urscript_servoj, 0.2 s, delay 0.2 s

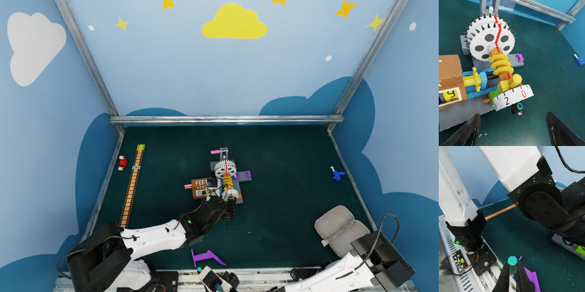R joints 115 91 53 8 61 23, 0 112 210, 66 70 -26, 74 -67 6, 9. L joints -55 78 32 12 -22 -39, 260 39 122, 74 -42 -53, -25 -90 37, 76. Camera -112 78 906, 63 -3 -78, -2 -100 2
servoj([2.0053, 1.5812, 0.9192, 0.1386, 1.0562, 0.4058]) # right
rq_move(230) # right
servoj([-0.9592, 1.3551, 0.5544, 0.2095, -0.3911, -0.6749]) # left
rq_move(41) # left

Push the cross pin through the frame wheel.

rq_move(255) # right
servoj([-0.8458, 1.2667, 0.4021, 0.4057, -0.1433, -0.4118]) # left
rq_move(40) # left
